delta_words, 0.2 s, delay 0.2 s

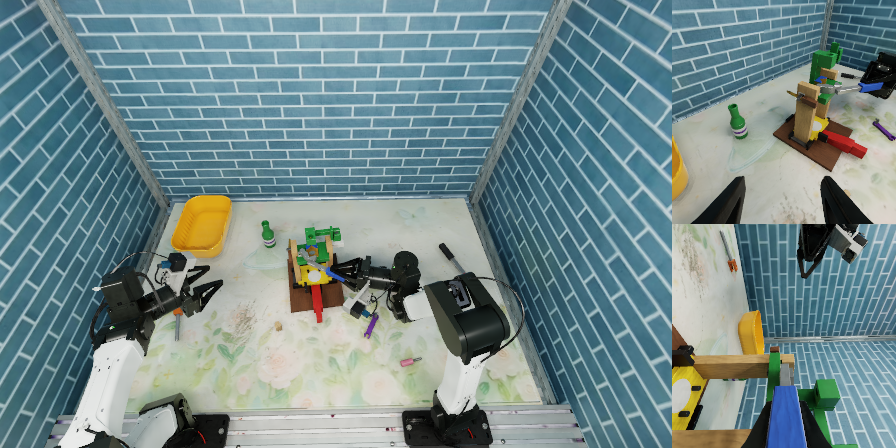R -3 742 458, -98 -1 19, 1 -100 -1, 17. L -297 688 408, 67 27 69, 72 -1 -69, 55. Camera 914, 0 77 64, 100 0 0

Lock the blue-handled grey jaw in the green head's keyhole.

R right 11 up 1 away 27 cw 4 close 2 L right 0 open 1
